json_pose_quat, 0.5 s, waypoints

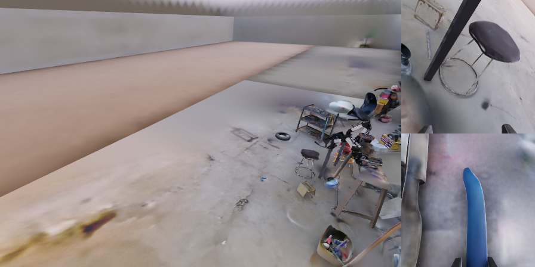R 499 -621 770, 64 18 -75, 36 -93 8, 19. L 107 124 631, -31 -88 -35, -86 10 50, 54. Camera 933 -3725 2513, -70 52 -49, 59 80 0
{"right": {"position": [0.499, -0.621, 0.770], "rotation": [0.029, -0.917, -0.184, -0.353], "gripper": 0.019}, "left": {"position": [0.107, 0.124, 0.631], "rotation": [0.537, 0.643, -0.513, 0.187], "gripper": 0.054}}

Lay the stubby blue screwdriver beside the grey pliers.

{"right": {"position": [0.509, -0.617, 0.756], "rotation": [0.045, -0.903, -0.198, -0.380], "gripper": 0.000}, "left": {"position": [0.107, 0.124, 0.632]}}
